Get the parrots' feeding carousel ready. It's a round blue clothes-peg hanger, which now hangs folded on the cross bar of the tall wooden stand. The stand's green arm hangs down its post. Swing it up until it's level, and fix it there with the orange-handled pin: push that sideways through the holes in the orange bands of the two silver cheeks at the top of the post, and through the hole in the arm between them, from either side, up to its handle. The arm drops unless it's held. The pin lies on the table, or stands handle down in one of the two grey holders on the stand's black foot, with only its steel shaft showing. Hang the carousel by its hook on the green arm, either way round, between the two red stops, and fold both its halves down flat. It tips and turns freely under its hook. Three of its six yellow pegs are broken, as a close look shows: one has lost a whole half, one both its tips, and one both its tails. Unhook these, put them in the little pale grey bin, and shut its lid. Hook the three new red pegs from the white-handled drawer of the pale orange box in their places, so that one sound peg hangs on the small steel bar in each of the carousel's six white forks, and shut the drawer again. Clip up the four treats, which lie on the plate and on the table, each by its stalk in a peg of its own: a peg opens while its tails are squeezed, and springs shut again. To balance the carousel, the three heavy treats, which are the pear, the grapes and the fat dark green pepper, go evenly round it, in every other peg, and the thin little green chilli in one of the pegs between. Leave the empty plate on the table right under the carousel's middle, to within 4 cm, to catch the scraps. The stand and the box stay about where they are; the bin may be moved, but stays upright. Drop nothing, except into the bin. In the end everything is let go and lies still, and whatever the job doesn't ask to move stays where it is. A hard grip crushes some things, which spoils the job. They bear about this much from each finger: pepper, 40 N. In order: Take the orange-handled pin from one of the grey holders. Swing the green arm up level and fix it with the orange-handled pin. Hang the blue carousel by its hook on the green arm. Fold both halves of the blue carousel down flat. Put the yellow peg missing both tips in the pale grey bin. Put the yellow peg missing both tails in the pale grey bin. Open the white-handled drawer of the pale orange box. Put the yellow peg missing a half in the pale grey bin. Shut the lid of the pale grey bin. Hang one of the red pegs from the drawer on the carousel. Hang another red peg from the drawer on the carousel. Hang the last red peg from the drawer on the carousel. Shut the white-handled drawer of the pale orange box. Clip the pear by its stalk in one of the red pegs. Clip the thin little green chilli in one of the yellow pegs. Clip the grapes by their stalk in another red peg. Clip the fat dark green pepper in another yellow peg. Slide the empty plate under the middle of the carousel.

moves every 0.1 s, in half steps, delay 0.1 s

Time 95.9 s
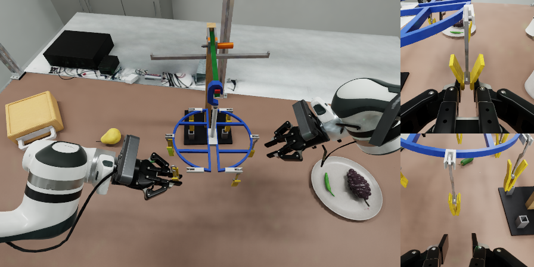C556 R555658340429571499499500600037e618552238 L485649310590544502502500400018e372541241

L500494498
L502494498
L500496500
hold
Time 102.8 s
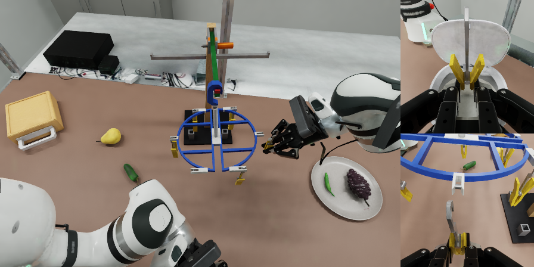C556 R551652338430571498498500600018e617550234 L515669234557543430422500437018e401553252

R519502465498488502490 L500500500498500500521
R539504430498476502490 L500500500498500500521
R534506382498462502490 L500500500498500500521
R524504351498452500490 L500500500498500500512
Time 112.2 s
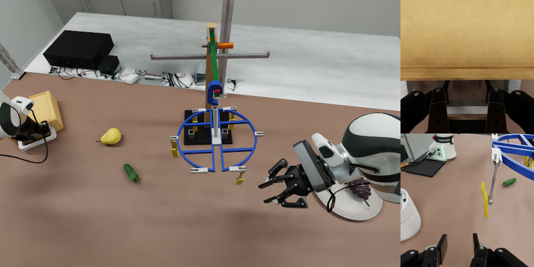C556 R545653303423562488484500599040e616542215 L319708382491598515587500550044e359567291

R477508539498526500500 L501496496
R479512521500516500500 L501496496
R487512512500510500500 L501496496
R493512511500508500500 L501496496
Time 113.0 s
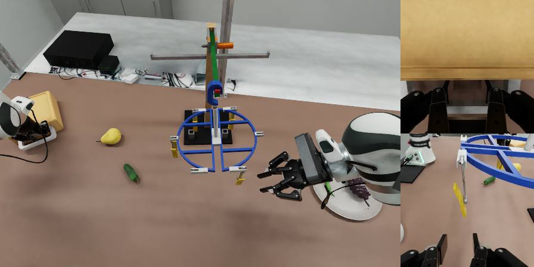C556 R543653309421562498498500600040e616543215 L319707382491598515587500550044e359567291

R497506505 L501498496
R501502504 L501500496
L501500496
R501496504 L501500496
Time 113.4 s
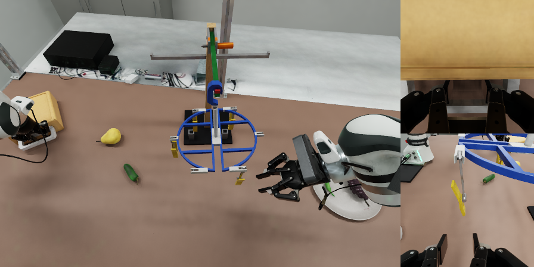C556 R543654309422562499499501600040e616543216 L319707382491598515587500550044e359567291

R501496504
R501496504
R500496502
hold
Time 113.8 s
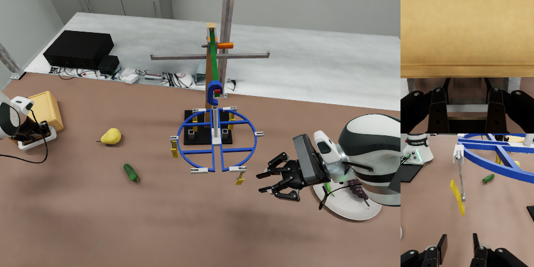C556 R543654310422562499499501600040e616543216 L319707382491598515586500550044e359566291

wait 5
R484500498 L505500489
R466500499 L509500481
R451500499 L518500467
R444502502 L523498459
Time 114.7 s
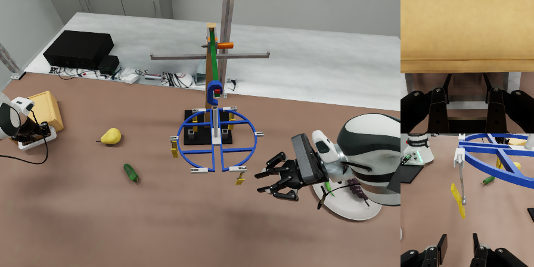C556 R541653309421562498498500600040e615543216 L320708380492599514587500550044e359566290

R440506504 L529496446
R440508504 L535496435
R440508506 L540496424
R440508506 L544496419
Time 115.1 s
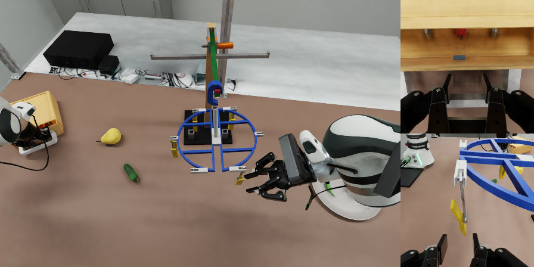C556 R533653309421562498498501600040e614543218 L324708373492599514587500549044e361562287

R457506508 L545496415
R473506508 L545496417
R485506508 L544494419
R493506507 L540494424
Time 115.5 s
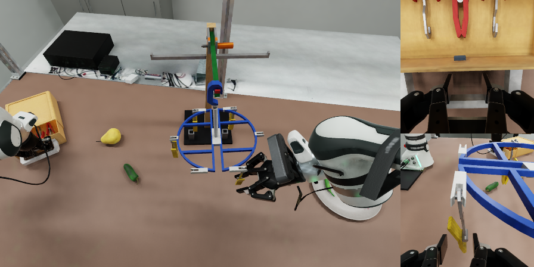C556 R527653309421562498497501600040e613544219 L331708361492599513587500549044e363558281

R493506505 L535492435
R493504505 L531492443
R493504505 L526492454
R493504505 L521492463
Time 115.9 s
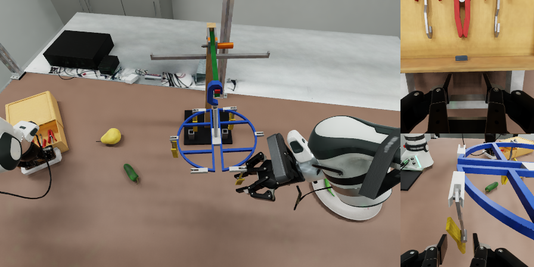C556 R526653309421562498498501600040e613544220 L337708350492599513587501549044e365554276

R493506505 L518492469
R494506503 L516492472
R496504503500502500460 L512492482
R500502502500500500460 L505492493
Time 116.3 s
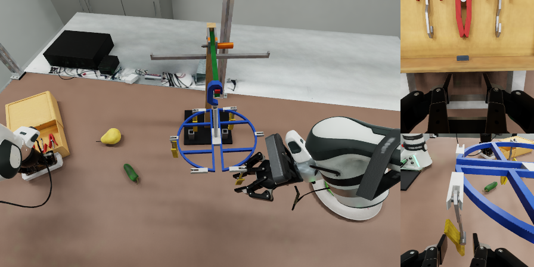C556 R525654309422562498498500600040e612544220 L340708345492599513587501549044e365552273

R502500502500500502461 L502490502
R504498501500500502478 L499490506
R502498502500500500488 L497490508
R502498500502498500488 L499492510
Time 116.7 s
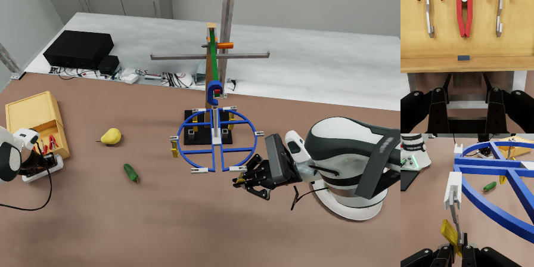C556 R525654310421562499499501600012e612544221 L340708343492599513587501549044e366552272

R501490494502498500488 L499492508
R503482490 L499494506
R504472487 L499496504
R508464485
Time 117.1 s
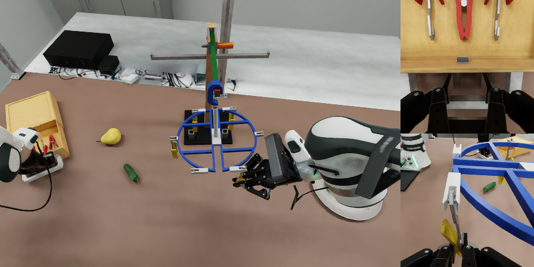C556 R525654310421562499499500600012e612544220 L340707344491599515586500550044e366551272

R510454485
R510448483
R512456482
R512468482
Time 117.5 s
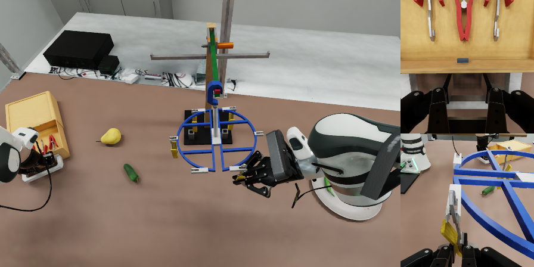C556 R525650310421561500500499600012e612544218 L340707344491598515586500550044e366551272

R513482480
R513490480
R513492480
R513492480
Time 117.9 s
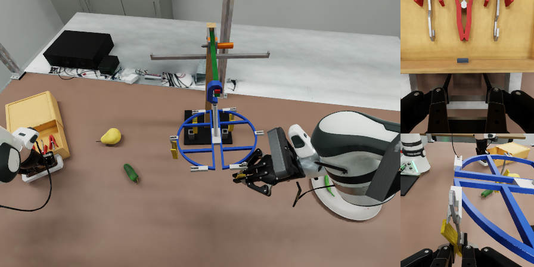C556 R524647311420560500500499600012e613543217 L340707344491598515586500550044e366551272

R526494482
R534494485
R543496490
R545500492
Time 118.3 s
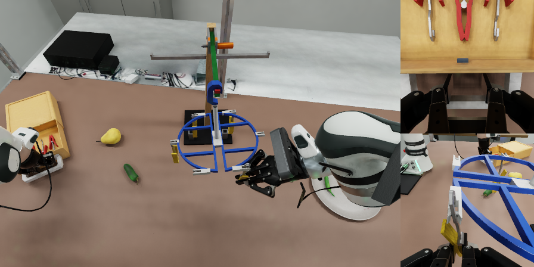C556 R527646309421561499499500600012e613543215 L340707344491598515586500550044e366551272

R546502494
R544502496
R544502496
R544502496
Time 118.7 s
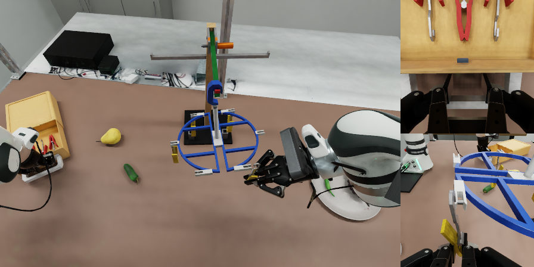C556 R533646309421562499500501600012e614542213 L340707344491598515587500550044e366551272

R532502496
R522504495
R511504494
R507504493
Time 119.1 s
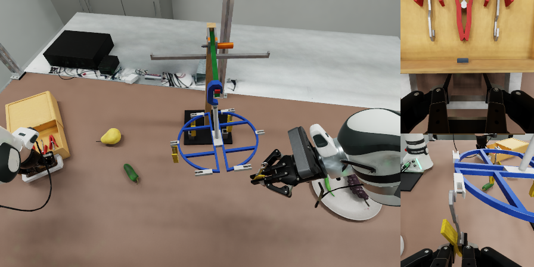C556 R537646309421562499501502600012e615542212 L340707344491598515586500550044e366551272

R505504495
R505504495
R506502497
R504502497
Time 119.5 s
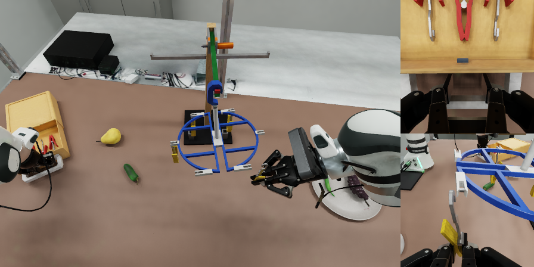C556 R537646309421562499499501600012e615542211 L340707344491598515587500550044e366551272

hold
hold
hold
hold
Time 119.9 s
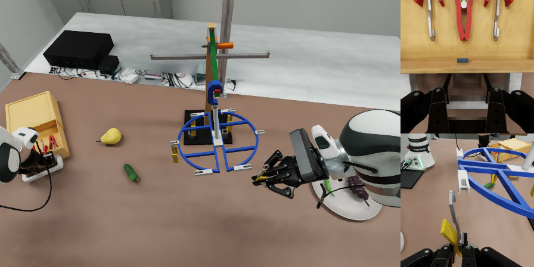C556 R538646308421562499498500600012e615542211 L340707344491598515587500550044e366551272

hold
hold
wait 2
R506506471500490500490 L498466500
R512512440500478500490 L498430502
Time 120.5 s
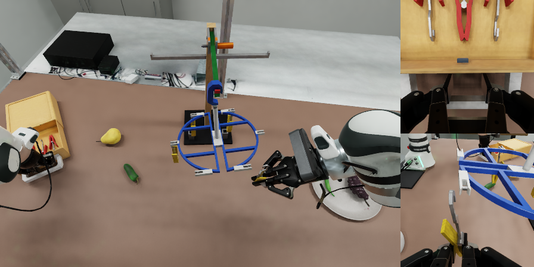C556 R537647308421562498498500600012e615542211 L340707344491598515587500550044e365551271

R495516406502466498490 L502398502
R478518386504458497490 L514374500
R462516384503452495490 L507374509501500494484
R454516385503450495490 L493382519505500495484
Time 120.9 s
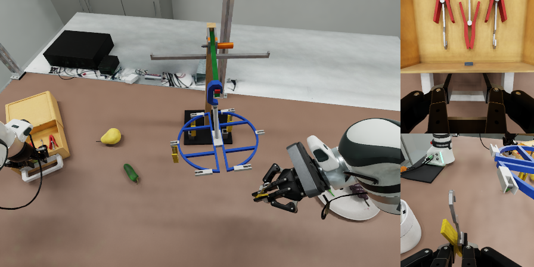C556 R537649295423562485481500598012e615541209 L337695346487598515587504549043e364547263

R451514396505448495490 L460422544511500505486
R455514403506448497490 L431460570514500512500
R458514411504448497490 L411490589515500520500
R457512419504448497490 L397510605516502528500
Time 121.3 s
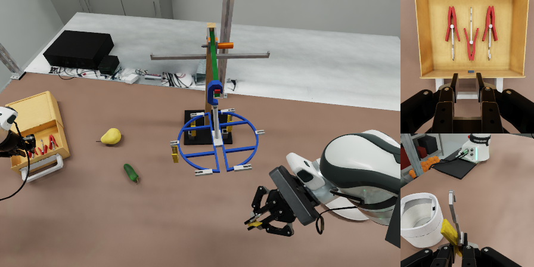C556 R531652278432565467455499589012e613541208 L332683352486597521587502550028e358544254

R456512429502448500490 L390524612514504530500
R453512436502446500490 L389534616514504532500
R451514440500446500490 L420558592509504523500
R450518444500446500490 L448578566504502516500
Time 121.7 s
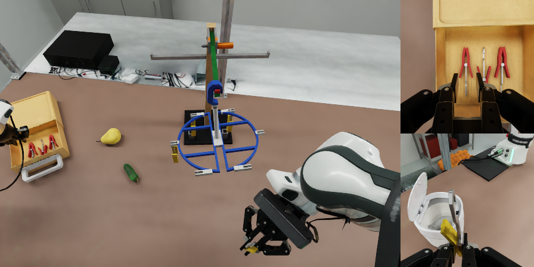C556 R527653264445569452433498574012e612541208 L317685365474592529586508550028e363549267

R450518446498446502490 L475564542501502508500
R451518448498446502490 L486540528
R453518450498446502490 L491514523
R453516452498446500490 L495496521
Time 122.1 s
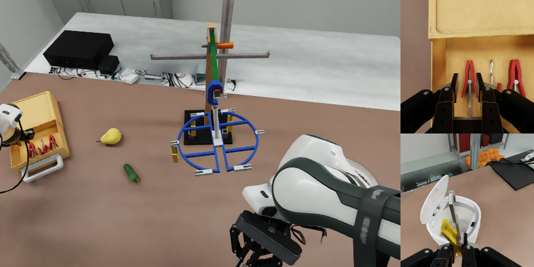C556 R523655254462571441415499553012e609543212 L313694369470591530586512550028e366556279

R452524446496446501490 L496492519
R450530442496446501490 L496494517
R454548442496458501490 L498496512
R456562445494470503490 L499500506
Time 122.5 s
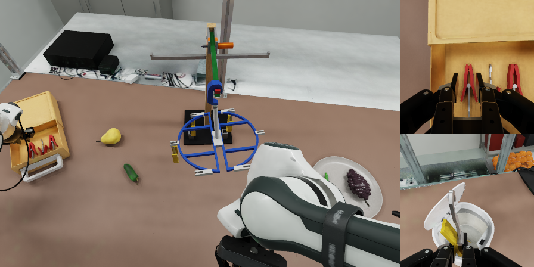C556 R519658244480572434404501529012e606545218 L312693371470590531586512550028e366556279

R463574453494484503490
R466582460497492505490
R474566475
R480544485
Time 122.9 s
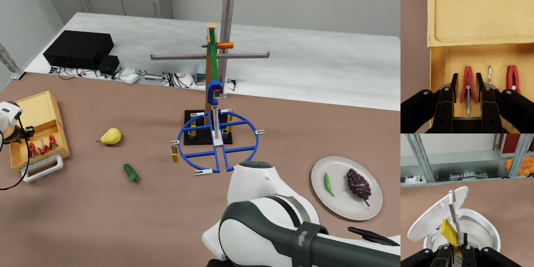C556 R516666236487571431402501520012e602547223 L312693371470590531586512549028e366556279

R483524496
R482514502
R482512502
R482512502
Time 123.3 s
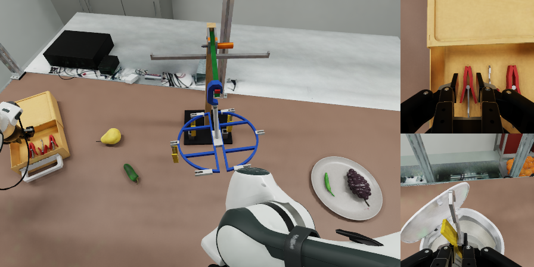C556 R516669235487571431402501519012e601548224 L312693371470590531586512549028e366556279

R484512500
R486510500
R488506500
R492502503
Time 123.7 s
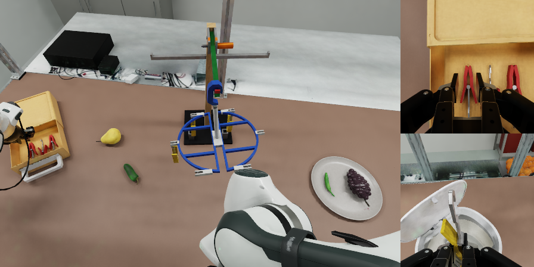C556 R515670234487571431402500519012e601549225 L312694371470590531586512549028e366556280

R495498505
R499496504
R500496502
R502496500
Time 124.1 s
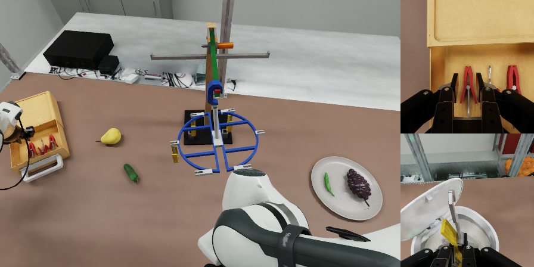C556 R514671235486571431402500519012e600549226 L312694371470590531586512549028e366556280

R502496498
R501496496
R502496498
R504496497
R504496497
R504496497
R502496498
R502496498500500500528 L498512498
R502496500500500500528 L498524498
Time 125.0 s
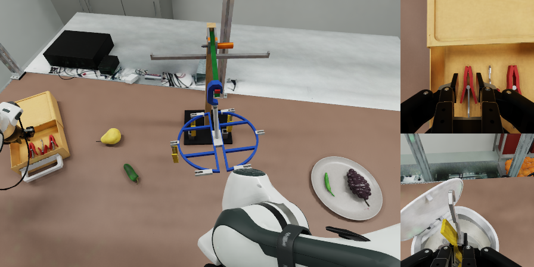C556 R514671235486571431402500519012e600549226 L312694371470590531586512549028e366557280

R502496500500500500528 L496534499
R502496500500500500517 L496540501
R500498500500500500505 L494542503
L495542505
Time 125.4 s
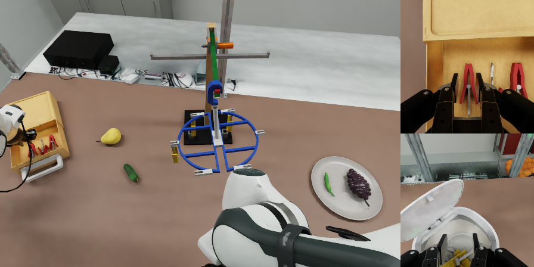C556 R514671235487570430402500519040e600549226 L312698370470591530586512549028e366559282

R501466506 L497540506
R504434512502500500500 L499538506
R500408516512502498460 L499528506
R500396518522504495460 L499516506
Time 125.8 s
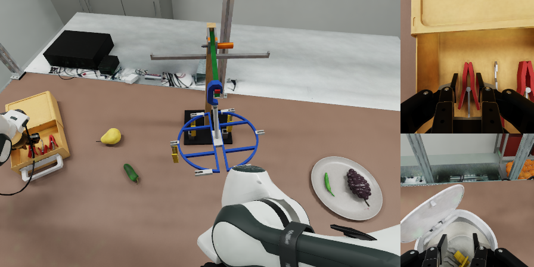C556 R514666235487570430402499518039e601548224 L312704370470591529586513549028e366562286

R498394512531504492462 L499508506
R499400506537504489478 L501502506
R498406502543504486494 L501500506
R501414504544504486500 L503500506
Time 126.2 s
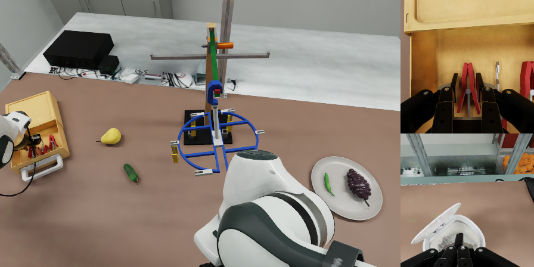C556 R512650238487578439402497518000e605544212 L311706370469591529586513549028e366564288

R505446505535502487500 L503500504
R509474507521502489500 L503500504
R524500487511504490500
R538518467505504491500
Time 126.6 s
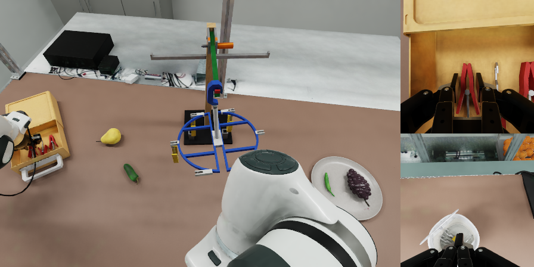C556 R511638237488587452402496518000e608541199 L312706371470590530586513549028e366564288

R547522447503504492500
R551518430503504494500
R552512424505504495500
R554510424506504497500
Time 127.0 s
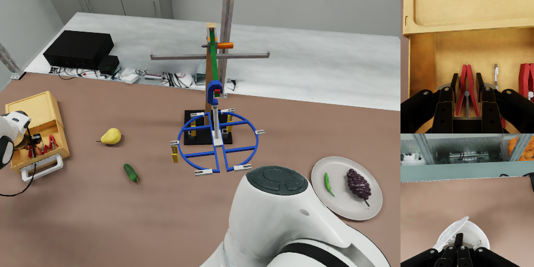C556 R515640229491587451402500518000e611541193 L312706371470590531586512549028e365564288

R545530441506504499500
R535550461506504499500
R520572483504504499500
R506584497
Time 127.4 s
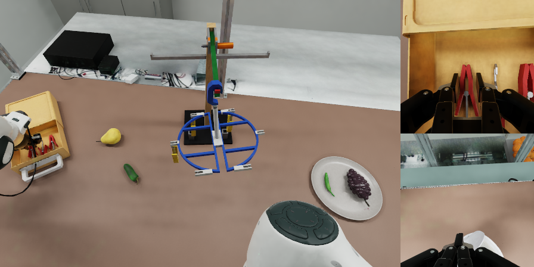C556 R521642220492588452402501518000e615541182 L312706371470590531586512549028e365564288

R499568504
R494548503
R482536517
R472534532
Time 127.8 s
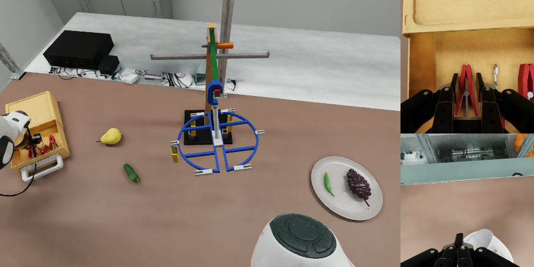C556 R523649220492588453402501519000e614541183 L312706371470590531586512549028e365564288

R465536543
R463538552
R461540558
R462542562
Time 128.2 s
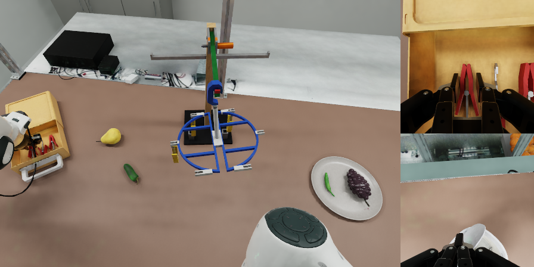C556 R520652223489588454402499521000e612541187 L312706371470590531586512549028e365564288

R464546559
R463550557
R467554553
R466556549
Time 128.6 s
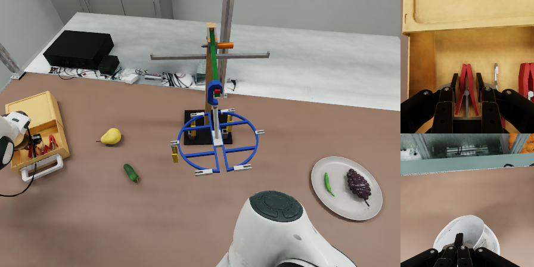C556 R517656230489588453402499520000e609541197 L312706371470590531586512549028e365564288

R470560544
R471562540
R473564536
R474566534
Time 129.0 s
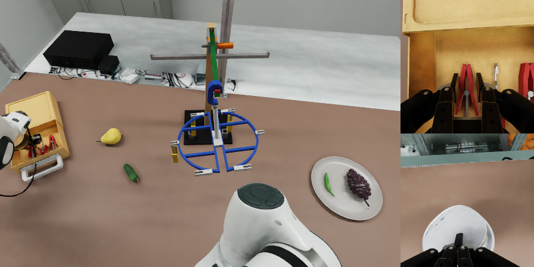C556 R514662235490588453402499520000e605542206 L312706371470590531586512549028e365564288

R477552527
R483538521
R486524516
R488516514
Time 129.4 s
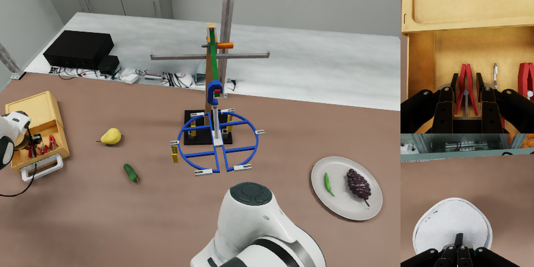C556 R512668237490587452402499519000e603544212 L312706371470590531586512549028e365564288

R490514514
R492514513506500497500
R491514509
R493512505
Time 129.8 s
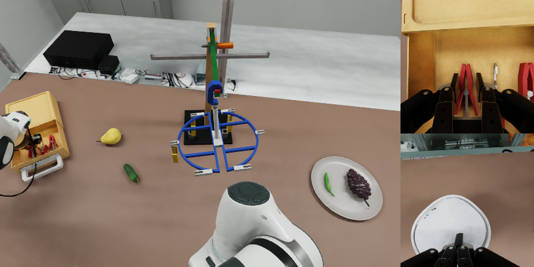C556 R512669239491588454402499519000e602544214 L312706371470590531586512549028e365564288

R494508503
R498504500
hold
hold
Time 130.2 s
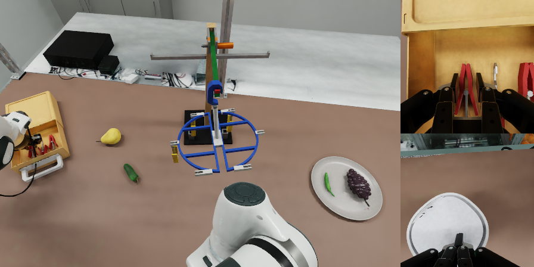C556 R511670239491588454402500519000e602545215 L312706371470590531586512549028e365564288

hold
R502496500
R502498500
R504498499
R504498499
R504498499
R504498499
R504458501500502500500 L500500500500500500472
R505418503 L500500500500500500472
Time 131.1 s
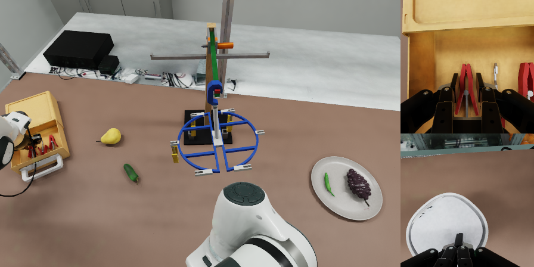C556 R511670239491588454402500519000e602545215 L312706371470590531586512549027e365564288

R516396516495518507540 L500500500500500500473
R526388527492532513540 L500500500500500500482
R535406536486544518540 L501476496500500500482
R544428540485548520532 L505454491500500500482
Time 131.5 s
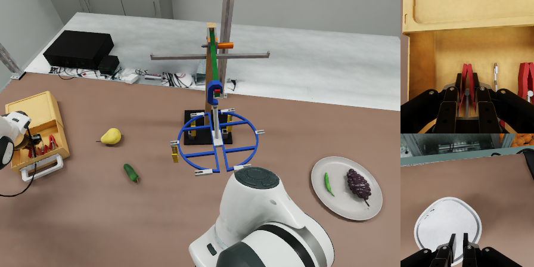C556 R511658243484587453404498528020e605543209 L312706371470590531586512549018e366563288

R546446538485548522519 L508432487
R543454536483546524506 L513422480
R541454535483546526500 L515418476
R539450535485546526500 L517418474
